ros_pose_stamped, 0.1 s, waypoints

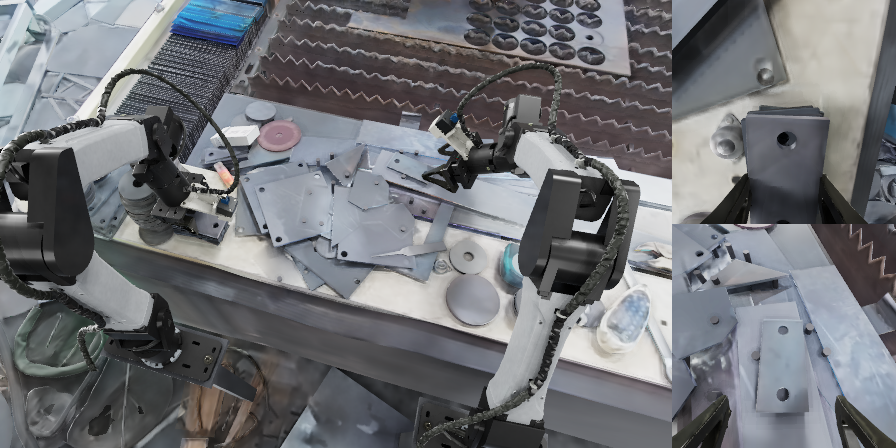R 491 -119 59, 19 73 -65, 96 -27 -2, 77. L 243 315 40, -1 -16 -99, -100 -1 1, 49. Camera -60 -54 753, 45 13 -88, 27 -96 0
right_pose: {position: {x: 0.4910, y: -0.1188, z: 0.0593}, orientation: {x: -0.727, y: -0.546, z: -0.327, w: 0.258}}
right_gripper: {position: 0.0767}
left_pose: {position: {x: 0.2433, y: 0.3154, z: 0.0398}, orientation: {x: 0.708, y: -0.702, z: 0.053, w: 0.058}}
left_gripper: {position: 0.0486}

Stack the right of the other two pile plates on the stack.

right_pose: {position: {x: 0.4917, y: -0.1193, z: 0.0591}, orientation: {x: -0.729, y: -0.545, z: -0.328, w: 0.253}}
right_gripper: {position: 0.0765}
left_pose: {position: {x: 0.2414, y: 0.3149, z: 0.0498}, orientation: {x: 0.709, y: -0.701, z: 0.051, w: 0.059}}
left_gripper: {position: 0.0662}
